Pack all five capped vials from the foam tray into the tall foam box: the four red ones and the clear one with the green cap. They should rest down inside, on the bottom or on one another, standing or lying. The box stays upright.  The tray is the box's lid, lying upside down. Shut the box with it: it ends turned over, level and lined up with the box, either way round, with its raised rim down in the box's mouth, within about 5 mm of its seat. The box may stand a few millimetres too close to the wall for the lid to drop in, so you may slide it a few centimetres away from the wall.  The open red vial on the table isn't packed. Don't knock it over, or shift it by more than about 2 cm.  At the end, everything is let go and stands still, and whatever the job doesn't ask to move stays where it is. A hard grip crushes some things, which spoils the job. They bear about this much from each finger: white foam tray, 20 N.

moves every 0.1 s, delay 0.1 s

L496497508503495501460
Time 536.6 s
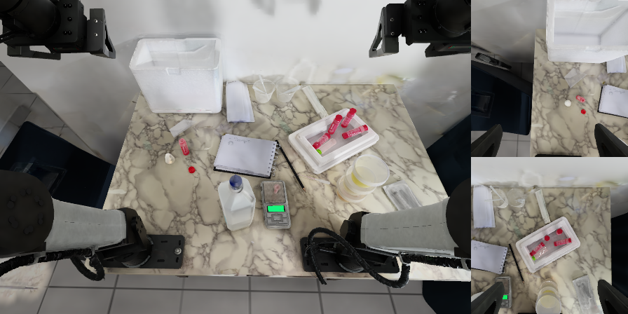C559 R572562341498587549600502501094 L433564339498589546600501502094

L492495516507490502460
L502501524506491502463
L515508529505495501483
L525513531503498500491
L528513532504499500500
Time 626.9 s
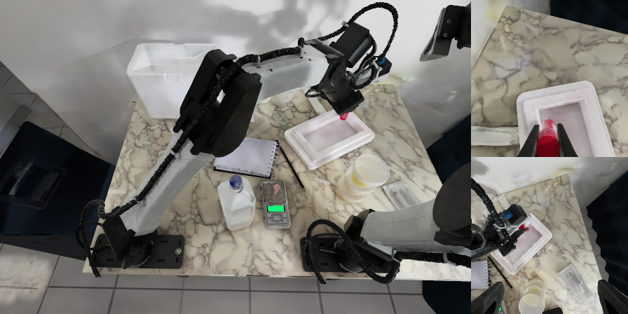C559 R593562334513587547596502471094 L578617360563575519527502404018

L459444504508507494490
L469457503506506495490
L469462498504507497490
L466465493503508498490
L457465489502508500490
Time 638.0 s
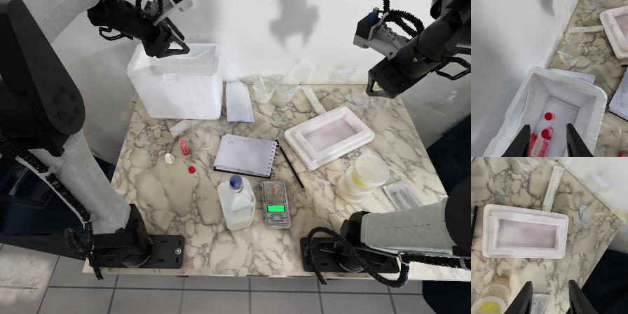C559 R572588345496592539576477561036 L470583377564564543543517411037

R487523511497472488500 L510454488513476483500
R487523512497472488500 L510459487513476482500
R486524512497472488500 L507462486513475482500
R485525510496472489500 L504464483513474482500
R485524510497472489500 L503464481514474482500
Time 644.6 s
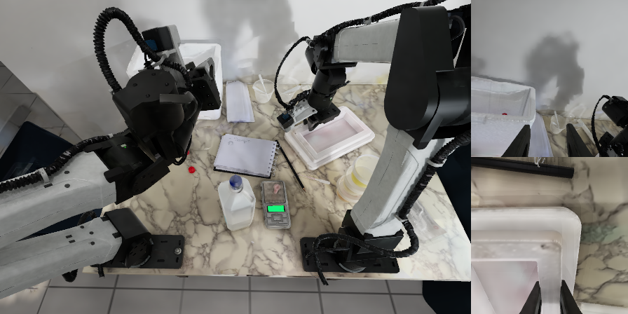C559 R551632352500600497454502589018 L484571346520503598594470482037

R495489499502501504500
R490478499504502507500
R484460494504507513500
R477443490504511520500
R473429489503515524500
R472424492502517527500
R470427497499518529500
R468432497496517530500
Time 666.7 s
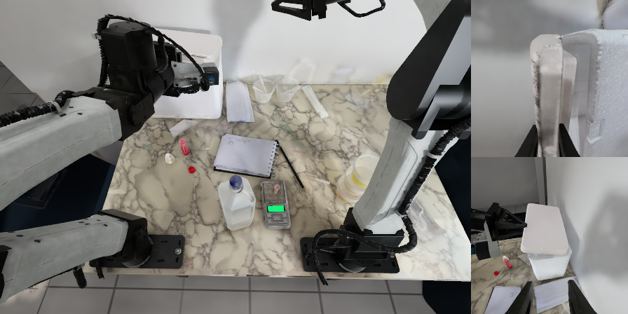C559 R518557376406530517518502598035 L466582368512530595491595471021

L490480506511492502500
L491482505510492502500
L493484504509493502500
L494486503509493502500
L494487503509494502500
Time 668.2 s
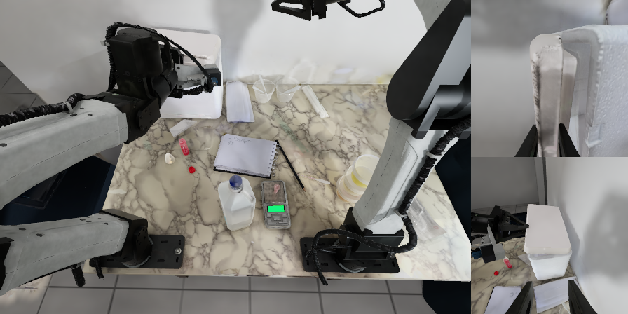C559 R518557376406530517518502598035 L464584369506528596489596473021

L500482502507499498500
L501482502506500497500
L503483502506501497500
L503485502505501497500
L503486501505501497500
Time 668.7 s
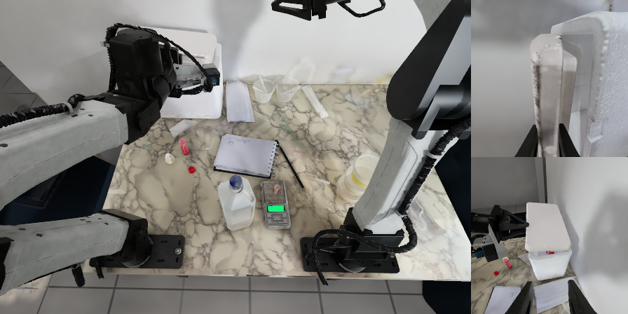C559 R518557376406530517518502598035 L464583369504526597489596475021

L502489501503501498500
L502491500502501498500
L502494500
L502495500
L501496501
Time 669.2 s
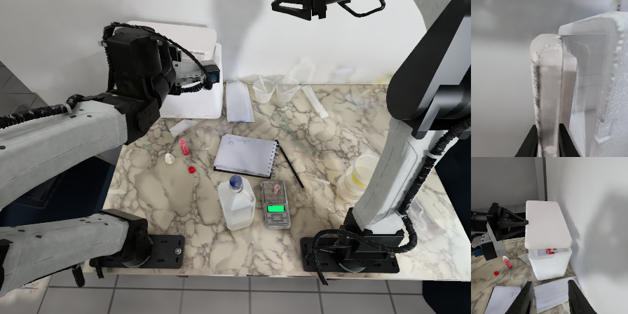C559 R518557376406530517518502598035 L464581369504523597490597477021

L501497501
hold
hold
L501502499
L501502499
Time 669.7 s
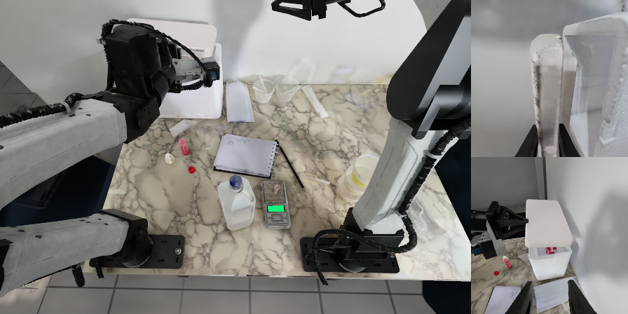C559 R518557376406530517518502598035 L464579370504522597491597478021

hold
L500502500
L500502500
L500502500
L499502500
L499502500
L500505501499498500500
L500507501499497500500
L503510502499497499500
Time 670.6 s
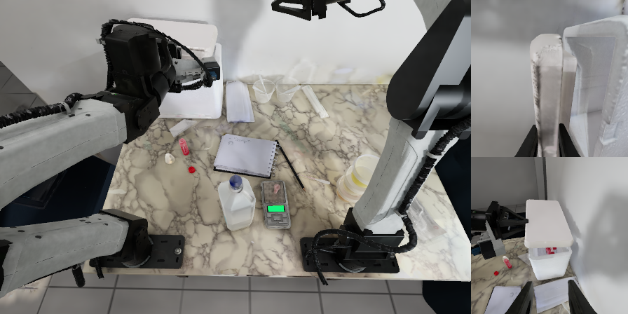C559 R518557376406530517518502598035 L465579369506522597492597479021

L505513503498497500500
L502517503498497500500
L499519504499496500500
L497519503499495501500
L497521501499495501500
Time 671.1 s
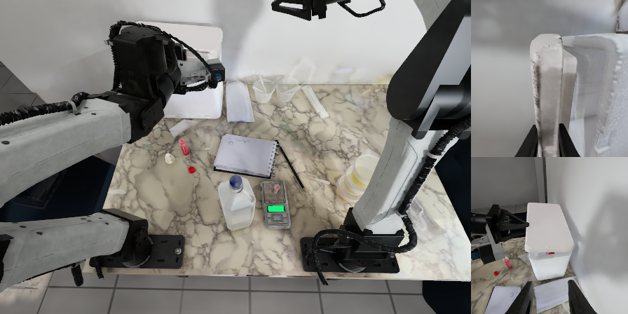C559 R518557376406530517518502598035 L467581370507522597493597478021

L496522500498495502500
L498520500498496500500
L501516501499497499500
L502515500499497499500
L500518500499497499500
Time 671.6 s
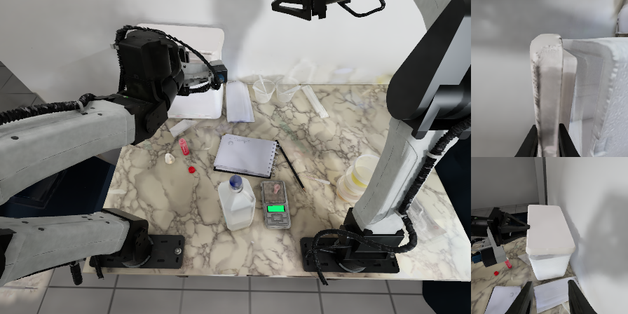C559 R518557376406530517518502598035 L469582370507522597495597478021

L497520500498496498500
L496520500498496499500
L495519500497496500500
L495517500498496501500
L495517499498496501500
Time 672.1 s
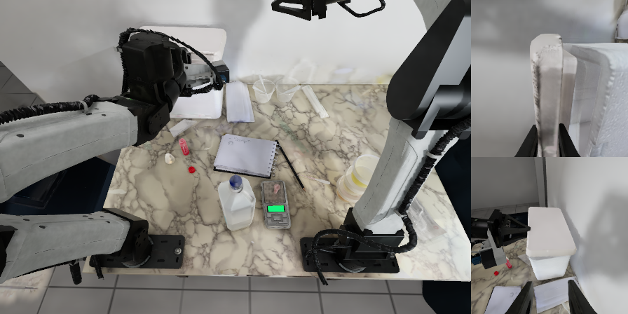C559 R518557376406530517518502598035 L469583370507522597497598478021

L495517500498496501500
L496517499498497502500
L496514500498497502500
L497509499
L497508499498499501500
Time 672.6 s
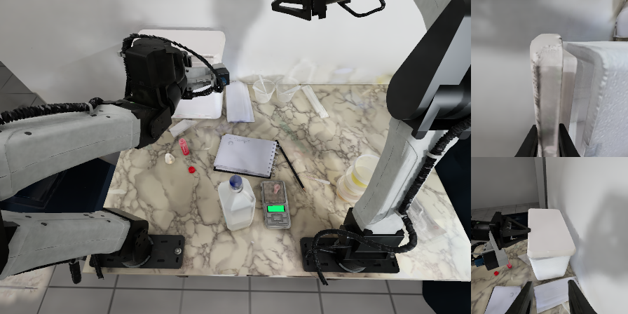C559 R518557376406530517518502598035 L469585370505521598498598479021

L498508499497499501500
L498508499497500502500
L499507499497500502500
L499507499497500502500
L499507499497500502500
L499507499497500502500
L499507499497500502500
L499507499497500502500
L499507499497500502500
L499507499
L499506499
L499506499
L499505499
L499504500
L500504500
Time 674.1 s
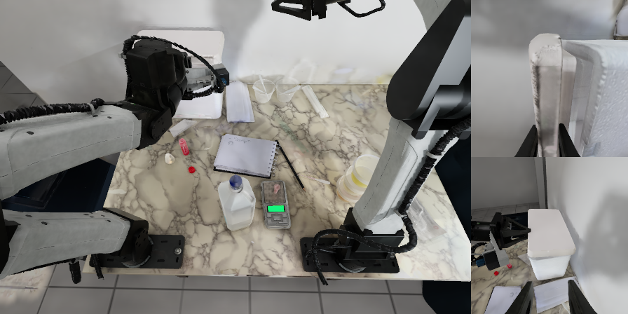C559 R518557376406530517518502598035 L468586370504522597498598478021

L500503500
L500503500
L500503500
L501502500
L501502500
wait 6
L500496499501501496500
L500491498502501493500
L499491498502502493500
L498491498502502493500
L497491498502502494500
L497491498503501494500
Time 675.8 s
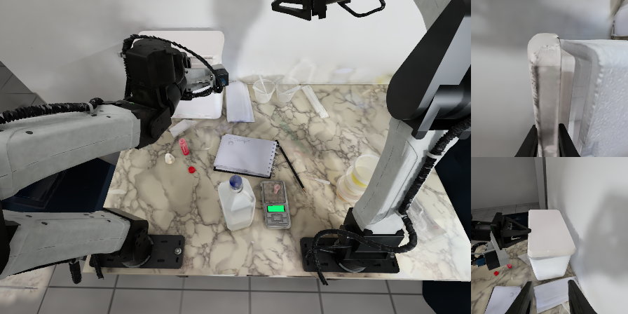C559 R518557376406530517518502598035 L468586370505523597498597477021

L496490497503501494500
L495490497503501494500
L494490497503500494500
L495490497504500494500
L496493498503500495500
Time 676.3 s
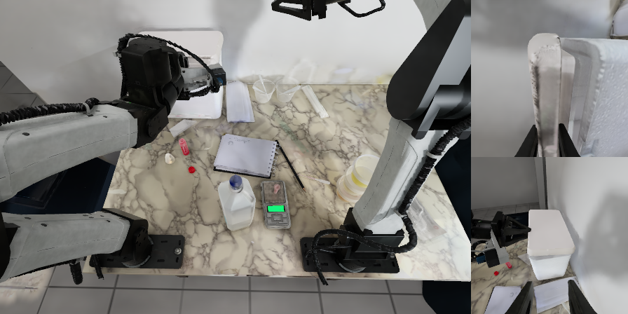C559 R518557376406530517518502598035 L467586370506524597499597476021

L497496498502499496500
L497499499502498497500
L497500499501498497500
L497500499501498497500
L497500499501498497500
L497500499501498497500
L497500499501498497500
L497500499501498497500
L497500499502498498500
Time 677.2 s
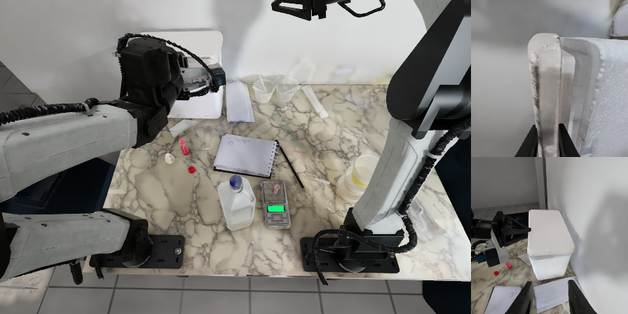C559 R518557376406530517518502598035 L467586370506524597500597476021

L497499499
L498498499
L499497500
L499497500
L499498500
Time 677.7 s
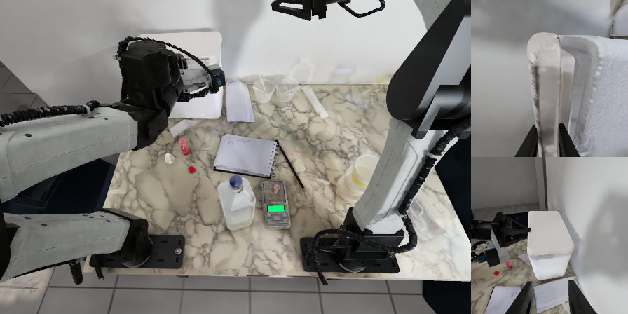C559 R518557376406530517518502598035 L466587370505523597502597477021

hold
L500498500
L500498500
L502493501501500497500
L502493502502500497500
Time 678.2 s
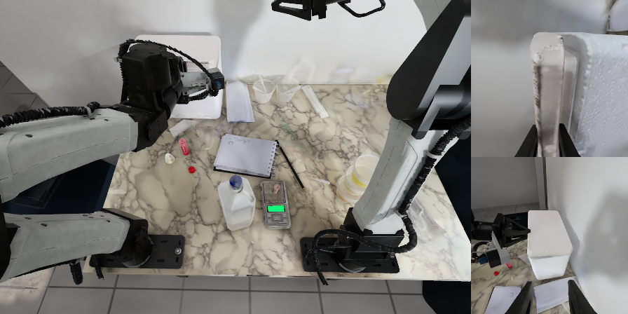C559 R518557376406530517518502598035 L466589369504525597499597475021

L502492502502500497500
L501495501500500498514
L499498500499500500511
L500496501500500500506
L500492503
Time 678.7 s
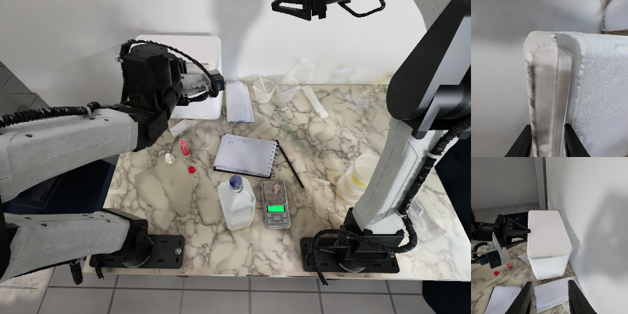C559 R518557376406530517518502598035 L465590369504527596500596473033

L500492504
L500492506
L500492508
L500492509
L501492510
L501492510
L501493509
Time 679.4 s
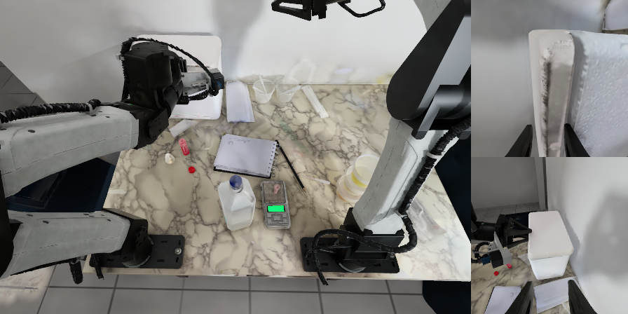C559 R518557376406530517518502598035 L465590370503528596500596472032

L501495509503501500500
L502495508503502500500
L502494507503502500500
L502494505
L502494505
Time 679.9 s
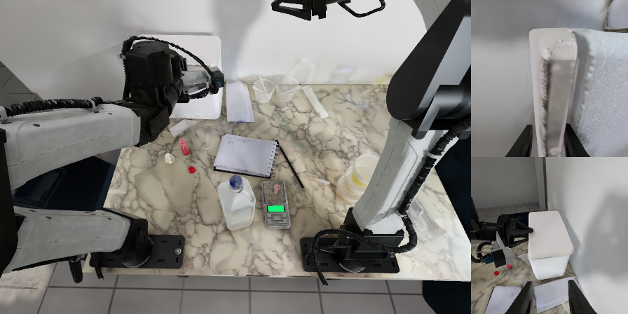C559 R518557376406530517518502598035 L465590371502527596500596473032

L502494505
L502494505
L503494505
L503495504
L503495502
L503495501
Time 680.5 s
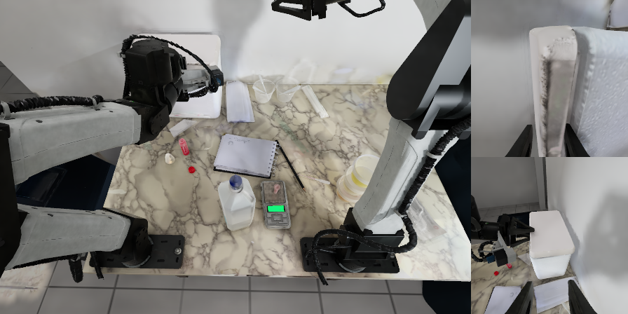C559 R518557376406530517518502598035 L464590372502527596500596473032

L503495501
L503495501
L503495501
L503495501
L503495501
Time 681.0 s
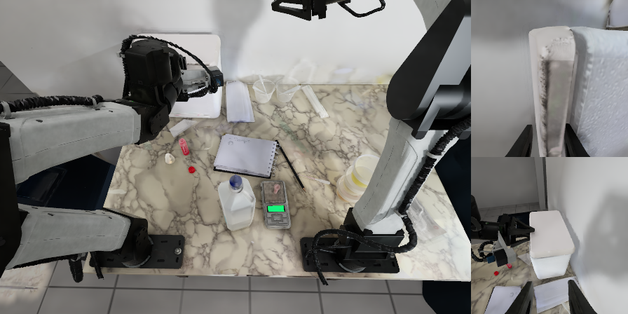C559 R518557376406530517518502598035 L465590372503527596499596473032

L503495501
L502495500
L502495500
L502495500
L501496500
L500496501
L499496501
L500496501
L500496501
L500496501
L499496501
L499496501
L498499494500498499500
L496503487498496499500
L495503485498496499500
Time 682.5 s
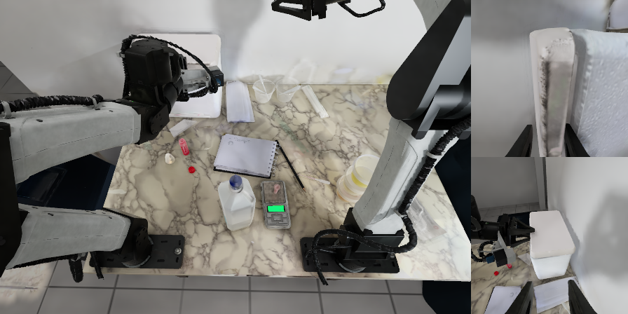C559 R518557376406530517518502598035 L465590372503527596499596473032

L495503482498496500500
L493508479496496501500
L492514477494496501500
L491514473494496502500
L492513469494496502500
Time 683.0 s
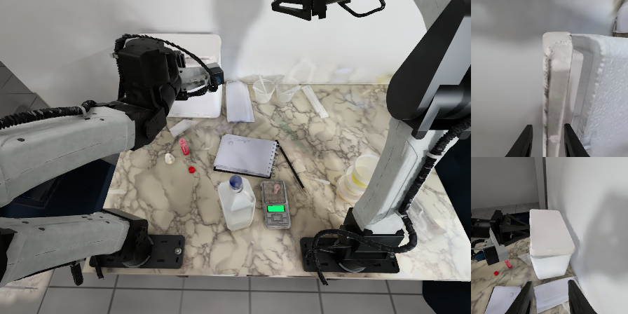C559 R518557376406530517518502598035 L465585368504523597501597477032

L492512467494496502500
L491513469493496502500
L490517475492496503500
L490520478492496503500
L491523480491496503500
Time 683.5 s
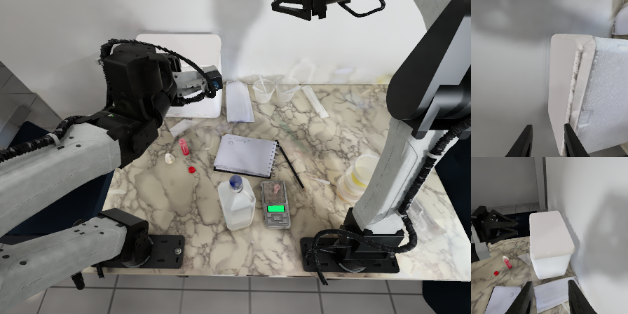C559 R518557376406530517518502598035 L465581360505521598502598479032

L491523482492496503500
L494516490494497503500
L496512497496499503500
L497512498496499503500
L497512498496499503500
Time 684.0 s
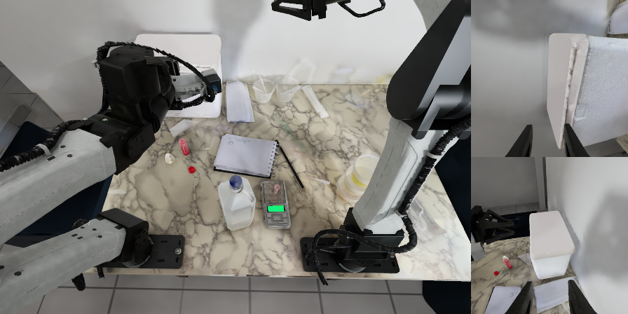C559 R518557376406530517518502598035 L465581358504522597502597478032

L497512498496499503500
L496511498496499503500
L496511498496499503500
L497511497496499503500
L498510497496499503500
L498509498497499502500
L497506499
L497504499
L498503499
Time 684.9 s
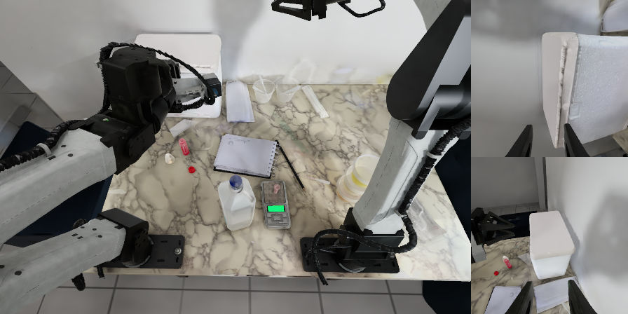C559 R518557376406530517518502598035 L465583357504525597500597475032

L499503499
L498502499
L498502500
hold
hold
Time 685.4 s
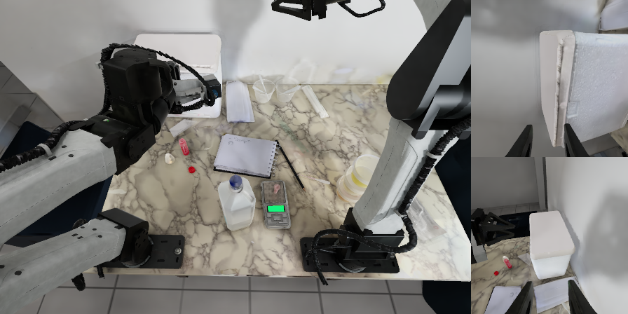C559 R518557376406530517518502598035 L464584357503526597500597474032

hold
hold
hold
hold
hold
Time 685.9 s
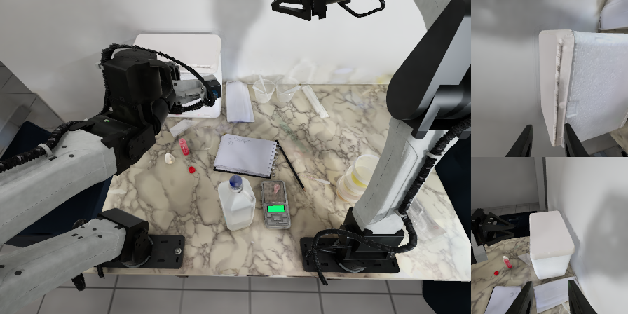C559 R518557376406530517518502598035 L464584357503526597499597474032

hold
hold
hold
hold
hold
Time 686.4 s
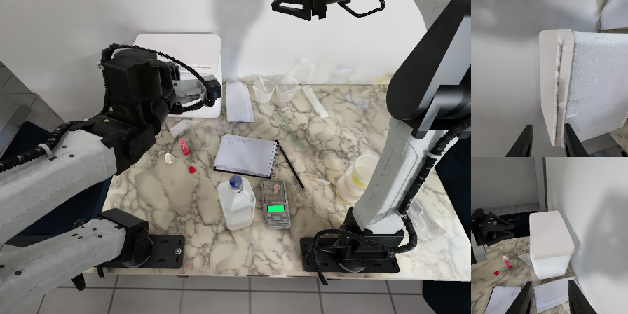C559 R519557376406530517518502598035 L464584357503526597499597474032

hold
hold
